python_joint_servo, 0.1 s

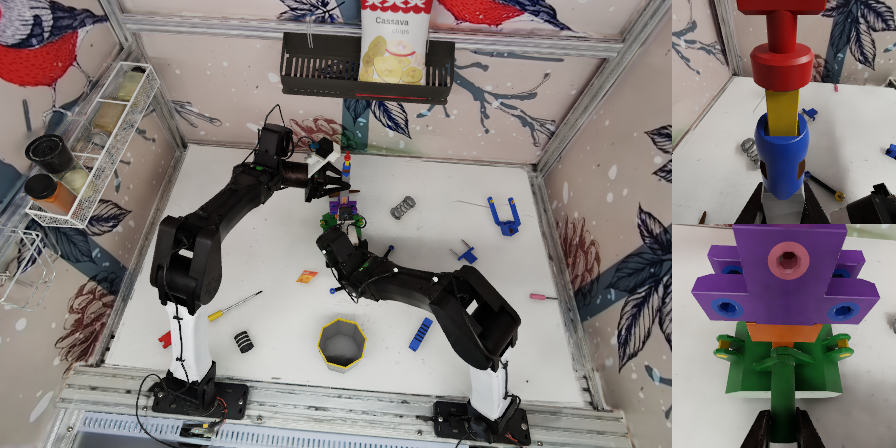R joints 51 115 70 1 32 28, 390 20 80, 79 12 -60, 15 -99 -1, 15. L joints -14 117 95 -13 64 31, 457 27 234, 11 -95 -28, -99 -12 3, 18. Camera -92 14 935, 53 3 -85, 8 -100 1
right.servo_j([0.883, 2.006, 1.214, 0.025, 0.555, 0.480])
right.gripper.move(0.015)
left.servo_j([-0.250, 2.050, 1.661, -0.225, 1.120, 0.545])
left.gripper.move(0.018)

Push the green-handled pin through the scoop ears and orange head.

right.servo_j([0.870, 2.003, 1.255, -0.062, 0.533, 0.500])
right.gripper.move(0.000)
left.servo_j([-0.253, 2.067, 1.665, -0.250, 1.178, 0.525])
left.gripper.move(0.000)
